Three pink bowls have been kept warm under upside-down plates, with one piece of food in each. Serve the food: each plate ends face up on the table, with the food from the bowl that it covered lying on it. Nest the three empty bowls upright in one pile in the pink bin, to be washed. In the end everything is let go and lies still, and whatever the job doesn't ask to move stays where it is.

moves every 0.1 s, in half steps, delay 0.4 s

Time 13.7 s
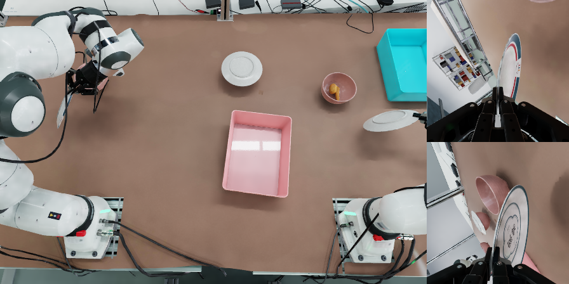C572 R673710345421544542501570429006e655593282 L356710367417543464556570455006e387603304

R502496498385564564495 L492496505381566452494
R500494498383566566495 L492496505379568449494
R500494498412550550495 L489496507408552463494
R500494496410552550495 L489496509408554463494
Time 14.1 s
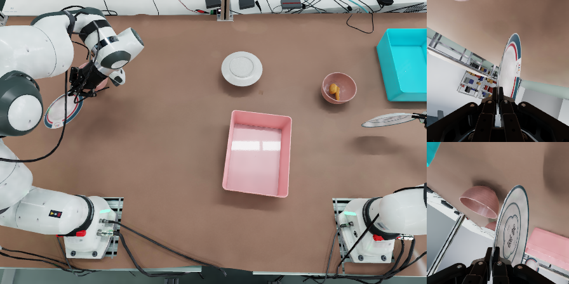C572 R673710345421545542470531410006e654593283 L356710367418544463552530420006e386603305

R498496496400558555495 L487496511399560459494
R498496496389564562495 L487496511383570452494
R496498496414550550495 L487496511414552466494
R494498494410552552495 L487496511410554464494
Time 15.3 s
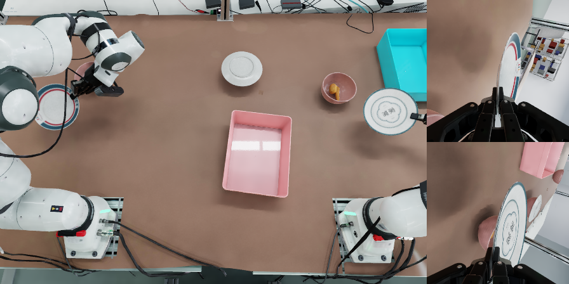C572 R675718346422546543448415496006e652598295 L357719366419545463471413460006e383607309

R515584489475514514495 L491588517481518487494
R511576493485510511495 L491582517491514491494
R508560495491506509495 L493570518496510496494
R508548495495504508495 L491558515498510498494
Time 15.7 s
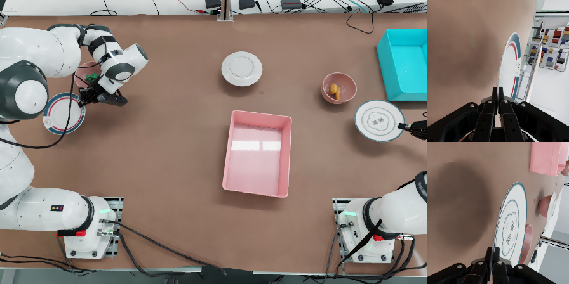C572 R675735343423549541453413515006e654607310 L356735365419546463461411475006e382613317

R506532494500504506495 L491542515500508500494
R506520494502504506495 L491530513502508500494
R506508494502504504495 L491520513504506500494
R504500494502504504495 L489514513504506500494
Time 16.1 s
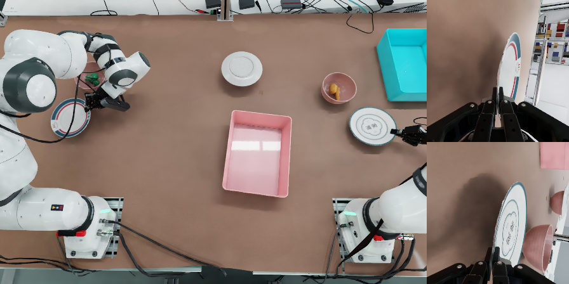C572 R675747343423550540456413523006e657616318 L356746366420547463457412481006e382619322

R504496496 L489508513506506500494
R504494496 L489506511504506500494
R504494494 L487506511504506500494
R502494494 L487506509504506500494
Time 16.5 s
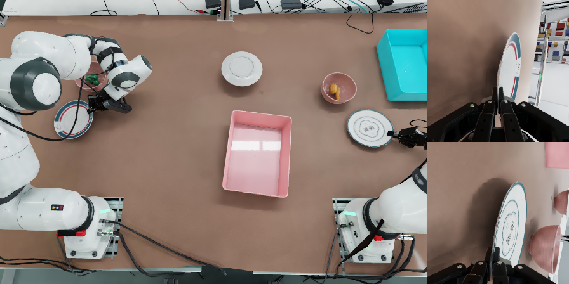C572 R676750343423550540456413523006e658620321 L357749366420547463457412482006e382622324

R505496492502502504525 L489506511504506500524
R507496492502502504525 L493506508504506500524
R517496485502502504525 L509504509502504500524
R530500478500500502514 L525504510502502500512
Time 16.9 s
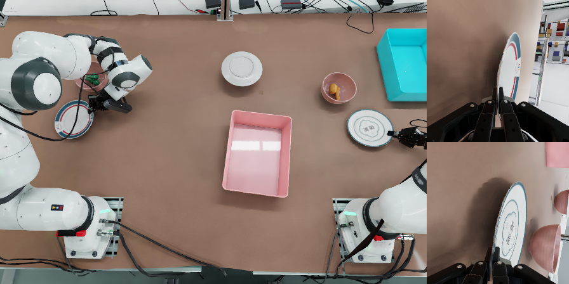C572 R676750343423550540456413523006e659620321 L356750367420547463457412482006e382622324

R542504469 L545504515
R551506461 L561504522
R549486455495492492500 L565492521506498498500
R545466453491490483500 L563480514510492497500
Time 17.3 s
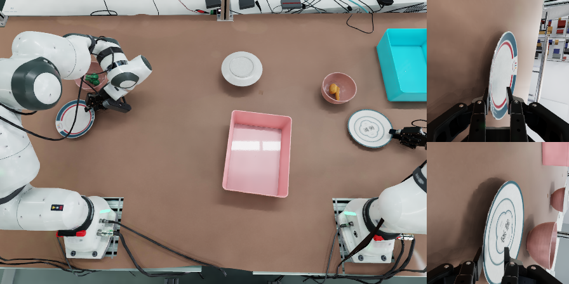C572 R678749343423547543458412522031e661620321 L356750368419547465457412481030e382623325

R529440460488486469500 L548470505521484493500
R512418473487484455500 L534462494527478488500
R489404487486482447500 L523454486533474486500
R468398498486484449500 L517452483537472483500
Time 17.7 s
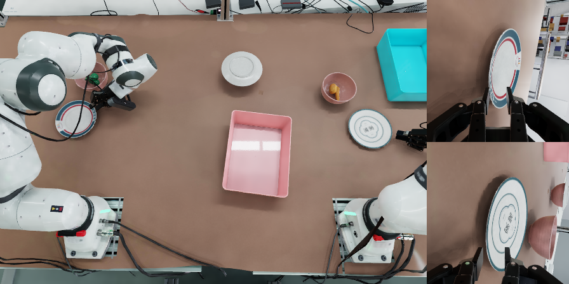C572 R684748341424548545458412522031e663620320 L361749372418548468457412480030e384623325

R452420501490490465500 L514464475527478484500
R442442502494494475500 L512466471527478482500
R446466496495496484500 L514480467519484485500
R452468497491494479500 L516478469523480484500
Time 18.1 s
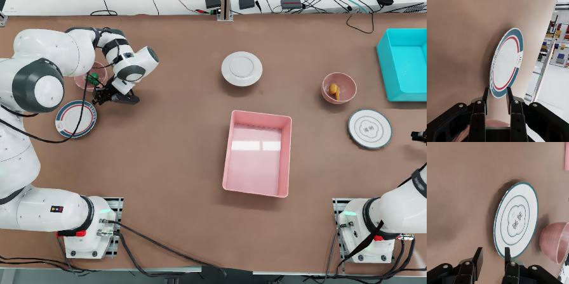C572 R693737338437570533434429523031e651609311 L365743376421554470458418462030e384619322

R464478495491494481500 L518486469517484487500
R457484511488494477500 L518478473521480483500
R454492523484494475500 L518472475527476482500
R447500536484496471531 L518464479533470480500
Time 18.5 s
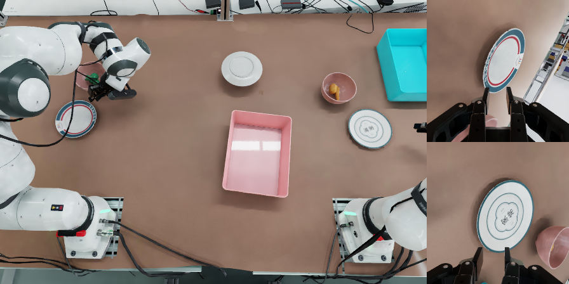C572 R686726341444577532425437521031e636596295 L364738376426561472458425449030e382612316

R443506544482496469531 L513456481536468478500
R441510544484498467530 L511454487536466478500
R445512544484498467518 L509456491536466478500
R449512545486498467506 L506462500534466476500
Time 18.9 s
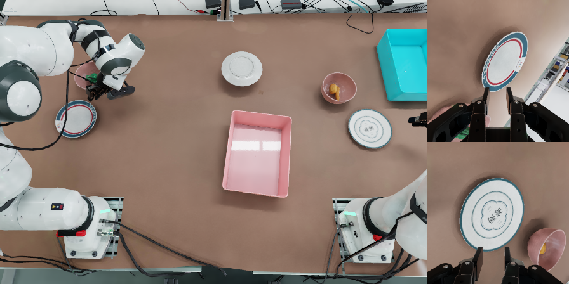C572 R679723346447580529421441519031e625596292 L364736376430566473460432438030e381608312

R451512547488500467500 L505468508534466474500
R450512553490500469500 L501478520532464472500
R450510557490500469500 L498484530532464472500
R451506563490498469500 L495492536530464472540
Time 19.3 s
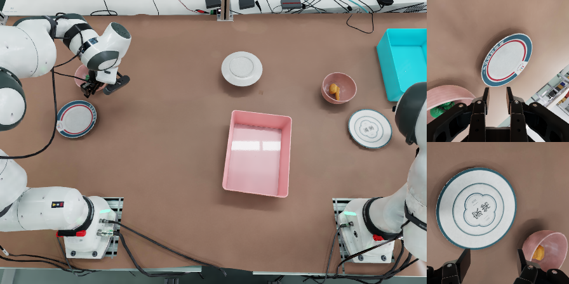C572 R668723355455587522415451519061e607601292 L364729378439575476466448422030e378602304

R451504567492498469500 L495498542528462470540
R451502571492498469500 L497502546528462470540
R451500571494498470500 L496502552528462470532
R451500571494498470500 L498502556526462470520
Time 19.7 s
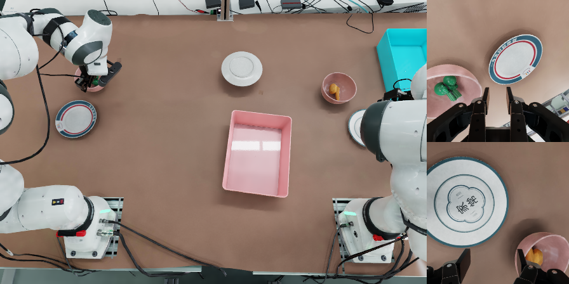C572 R656725364466593515409463519061e593608289 L361725384452586481476467409031e375599298

R451500571494498470500 L498504558524460470508
R451504571494496470500 L500510562522460467500
R453506571492496469500 L498516564522460467500
R476502550494498475500 L502518550516470475500
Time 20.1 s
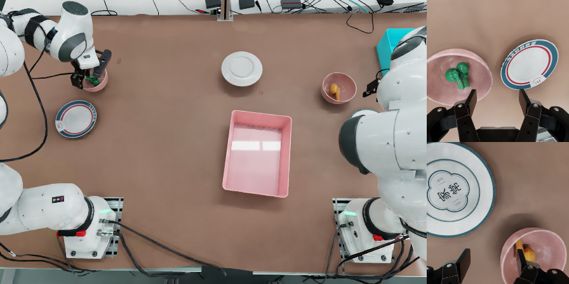C572 R647726373474596510406473518061e586613288 L358725390464592486487480403072e372598298

R483504545494498475500 L503522548514472477500
R493504540494498475500 L509522547512472477500
R493504542494498477500 L511520547512474477500
R502500534495498480500 L509514537509480481500
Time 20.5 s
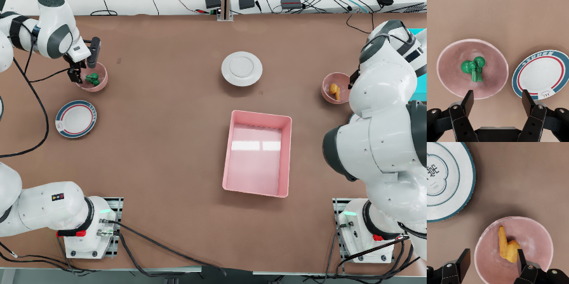C572 R634728384483598506403483516061e579619288 L355725398479598492504493400076e369599299

R506500532495500482500 L508514535509482483500
R508498529497500482500 L510514531507482482500
R508498527497500484500e483532511 L510512529507482484500
R506496525497500484500e483532509 L510512527507484484500
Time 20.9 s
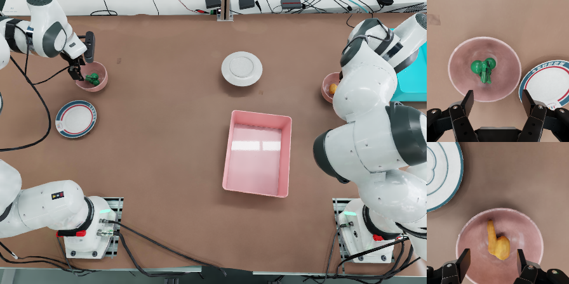C572 R630729388488599503402488515061e576623288 L354728401487599494513496401076e367601301

R509496521497500484500 L510512527507486486500
R507498521497500484500 L510510527507486486500
R507498519497500486500 L510510525505486486500
R505496520497500486500 L510510525505486486500
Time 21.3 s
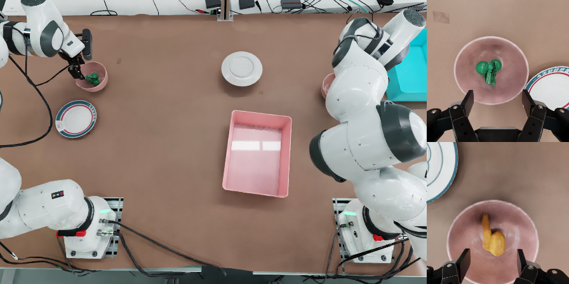C572 R627731392492600502401492514061e575627290 L353729404492600496520498402076e365602303

R509494517497500488500e487530507 L510508523505488486500
R513490513497500488500e490524505 L513506521505490488500
R517488509499502490500 L513504519505492490500
R519488509499502490500 L515502517505494492500
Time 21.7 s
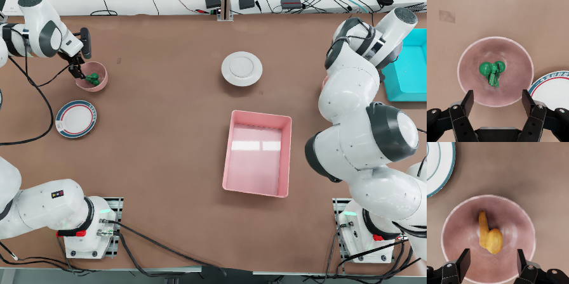C572 R626732394495600501401495513061e573629291 L353731405495600497523499403076e364603304

R518486507501502492500 L515500515505494492500
R516486507501502492500 L515500515505494492500
R514486507501502492500 L513502513503496492500
R512488503500500494500 L509502509
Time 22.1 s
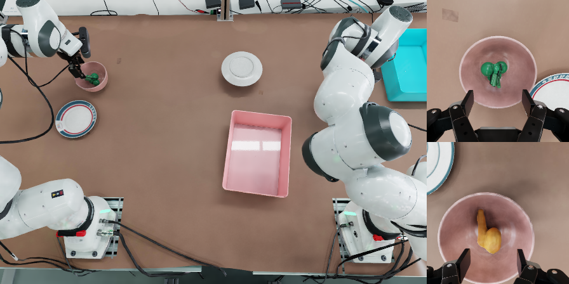C572 R625733394496600500401496513061e572632291 L352731406496600498525499403076e364604305

R508492501 L506502506
R504496498
hold
hold
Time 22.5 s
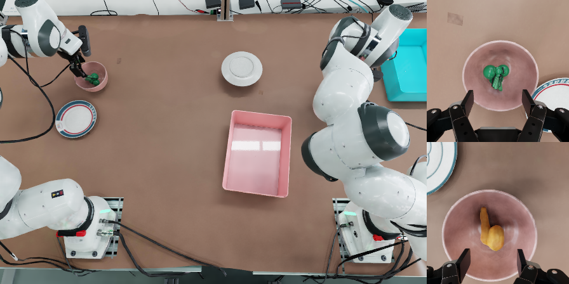C572 R626732395498600500401498514061e572632292 L354731408499600499528500404076e363604305

hold
hold
hold
hold
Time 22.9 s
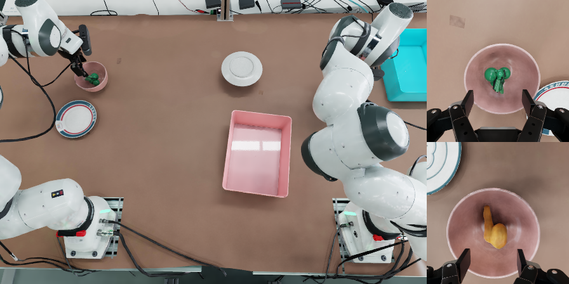C572 R627731396500600500401500514061e572633292 L354732408500600499528499404076e363604306

hold
hold
hold
R498526498 L502522496
